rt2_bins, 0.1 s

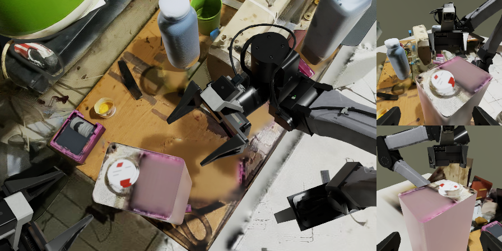R 173 -31 261, -31 95 -1, 95 31 -2, 91. L 135 175 298, 32 -93 -20, -95 -32 -2, 83. Camera 7 -11 853, 30 -4 -95, -32 -94 -6

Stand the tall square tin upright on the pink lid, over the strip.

0 128 128 128 128 128 128 2 128 128 128 128 128 128 25
